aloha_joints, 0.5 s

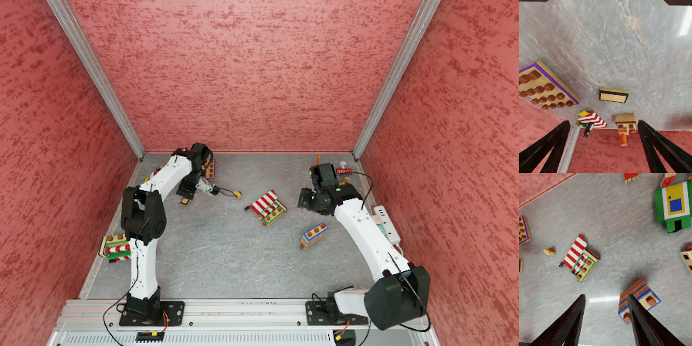R joints 14 77 70 -55 0 29, 316 -223 186, 46 11 -88, -20 -95 -23, 57. L joints -15 125 109 -68 -19 92, 448 241 93, 19 28 -94, -95 29 -11, 92. Camera -122 -36 893, 63 -1 -77, -1 -100 1
[-0.263, 2.175, 1.902, -1.179, -0.324, 1.604, 0.99, 0.247, 1.342, 1.224, -0.955, 0.005, 0.514, 0.61]

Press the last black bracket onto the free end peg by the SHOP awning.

[-0.239, 2.236, 1.884, -1.186, -0.344, 1.697, 1.00, 0.253, 1.324, 1.231, -0.948, -0.005, 0.526, 0.62]
